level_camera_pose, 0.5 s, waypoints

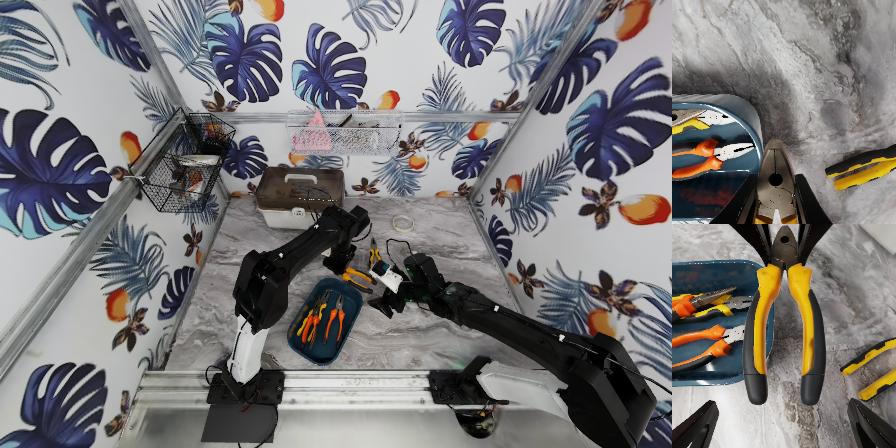R 131 699 293, -64 70 32, 49 6 87, 93. L 10 690 365, -3 100 1, 50 1 87, 24. Camera 802, 0 78 62, 100 0 0
R533675323436570532549506587093 L503673341497600501550501587024

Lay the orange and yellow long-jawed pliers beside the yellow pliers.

R522674330434566536550503586093 L503673341497600501550501587000
